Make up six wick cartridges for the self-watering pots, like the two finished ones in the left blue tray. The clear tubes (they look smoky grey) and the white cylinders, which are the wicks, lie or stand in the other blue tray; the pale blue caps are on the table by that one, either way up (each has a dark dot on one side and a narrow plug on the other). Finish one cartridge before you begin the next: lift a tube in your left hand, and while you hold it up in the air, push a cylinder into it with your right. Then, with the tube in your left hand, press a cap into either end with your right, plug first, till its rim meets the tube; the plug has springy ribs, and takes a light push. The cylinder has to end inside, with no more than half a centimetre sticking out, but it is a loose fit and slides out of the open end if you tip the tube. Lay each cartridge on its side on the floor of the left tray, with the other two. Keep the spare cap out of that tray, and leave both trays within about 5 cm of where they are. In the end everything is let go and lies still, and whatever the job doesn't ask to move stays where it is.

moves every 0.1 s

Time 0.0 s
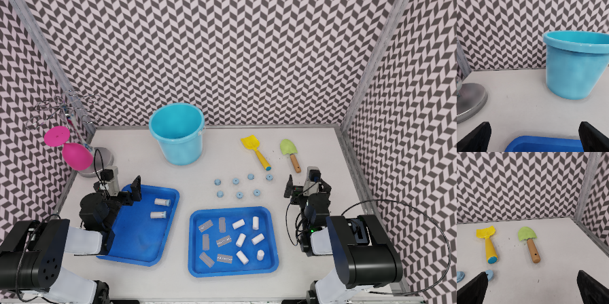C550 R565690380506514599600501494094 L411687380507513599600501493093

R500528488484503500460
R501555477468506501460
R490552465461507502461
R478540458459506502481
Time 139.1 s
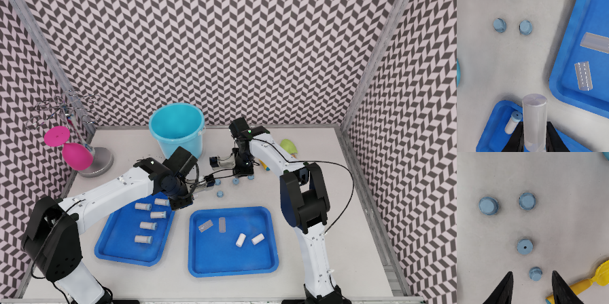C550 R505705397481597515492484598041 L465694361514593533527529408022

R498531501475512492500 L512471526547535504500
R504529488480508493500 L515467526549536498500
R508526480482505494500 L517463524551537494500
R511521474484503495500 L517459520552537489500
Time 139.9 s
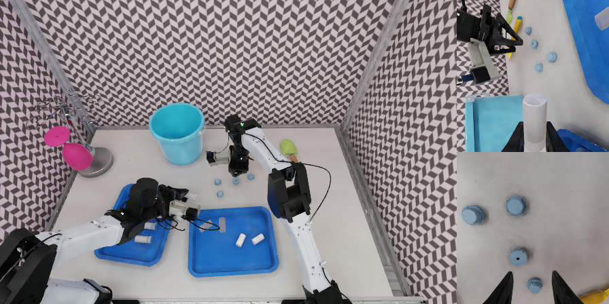C550 R504710399485599504499495600041 L463693366558547567486586451022

R506516484490502497500 L503478510533524486500
R505515486491502498500 L504485507524519490500
R504513489493501498500 L503488505518514492500
R502508493495501499500 L505484503514509494500
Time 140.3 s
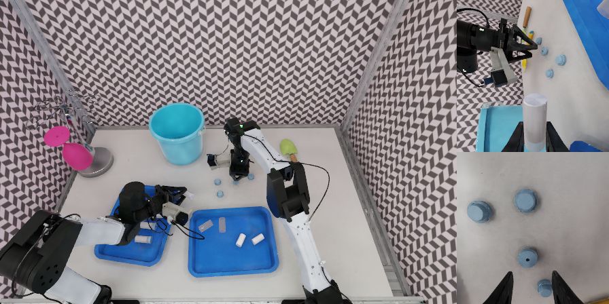C550 R506713396488599498500502600041 L462695369572531563488594468022

R501503496 L505484501510506496500
L504485501508504497500
R499498501 L502489501505502498500
R499498502 L500491502504501499500
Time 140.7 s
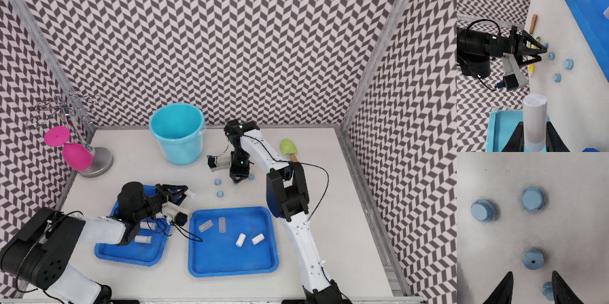C550 R506714394488599495500505600041 L464693369575525561489596474022

R499498502 L500494502503500499500
R500498503 L499495502
R500498503 L500495501
R500498503 L500498501
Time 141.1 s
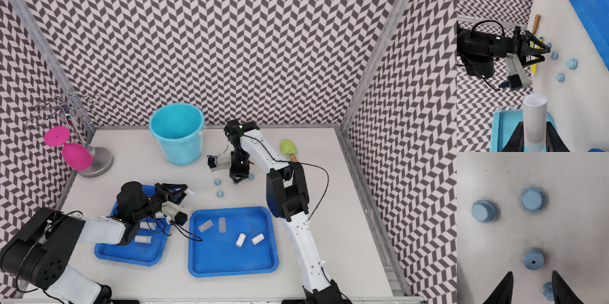C550 R506714394488599495500505600041 L464691369575523562490596476022

R499498502
R499498502
R499498502
R499498502
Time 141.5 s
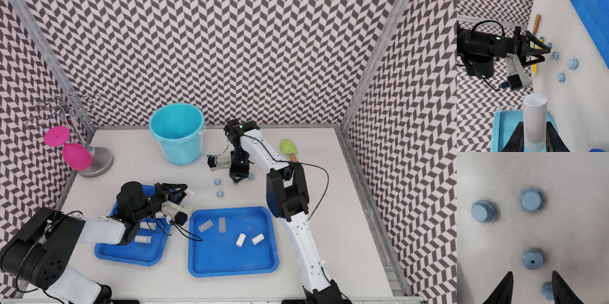C550 R506714395488599496500504600041 L464691369575523562490597476022

hold
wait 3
R499503502501500501500
R498505504503500501500
R498511503
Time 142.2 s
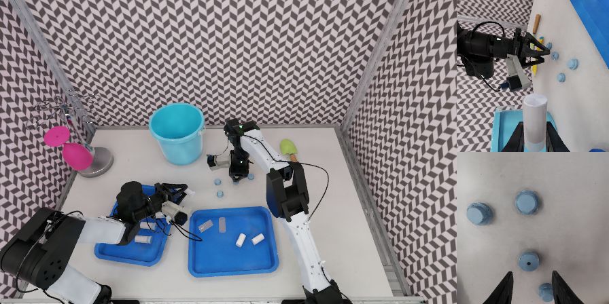C550 R505715396487599497500503600041 L464691369575523562490597476022

R499514500
R500512500501500500500
R500509500
R500506500501500500500
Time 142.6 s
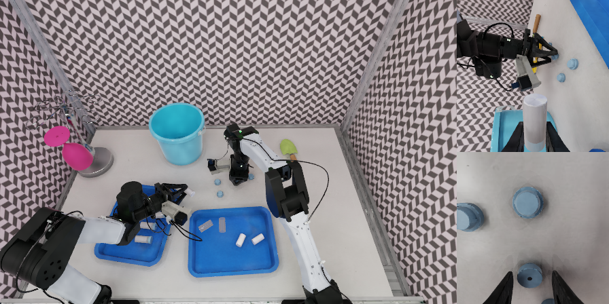C550 R505720395487599496500504600041 L464691369575523562490597476022

R501506497
hold
R500500498
R500498499
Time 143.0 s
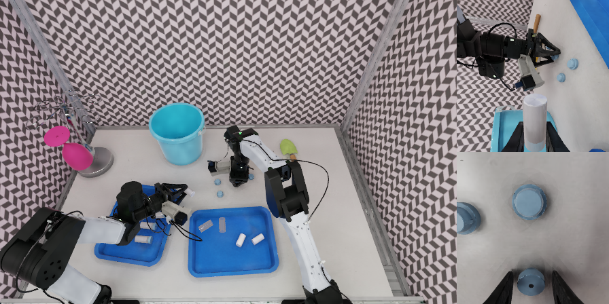C550 R505722395487599496500504600041 L464691369575523562490597476022

R500498499
R500498499
R500498499
R500498498
R500498499
R500498499
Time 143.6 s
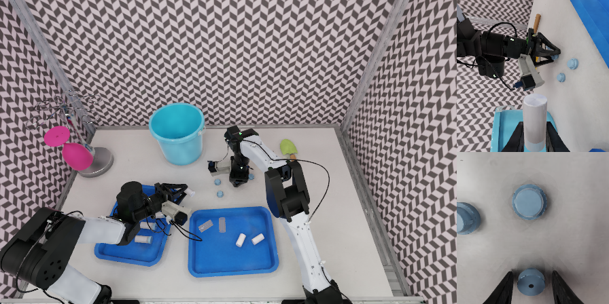C550 R505722395487599497500503600041 L464691369575523562490597476022

R500498499
R500498499
R500498499
R500498499
R500498499500500500478 L499509496493500503500
R500498499500500500478 L498518491486499507500
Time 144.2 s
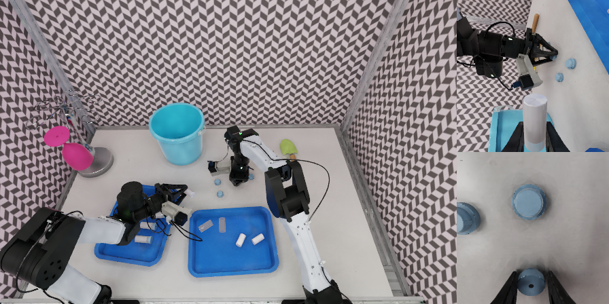C550 R505722395487599497501503600032 L463692369575524562490596475022

R501498497498500499488 L503502490485500508500
R502498495 L508480493489501507500
R499492497498500501500 L515461495495502505500
R496486501500501503500 L515460494497503505500
